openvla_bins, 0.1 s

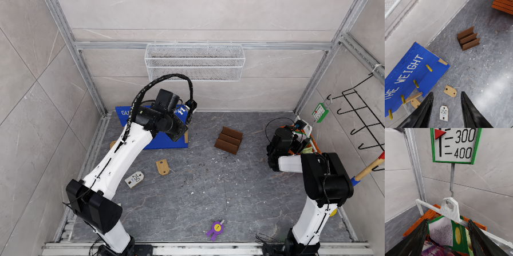R 491 27 915, 85 -37 37, 52 63 -57, 67. L -51 -2 782, 28 10 96, 68 68 -26, 46. Camera 891, 1 -64 -77

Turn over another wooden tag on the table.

123 128 123 128 127 128 189 128 128 128 128 128 128 126
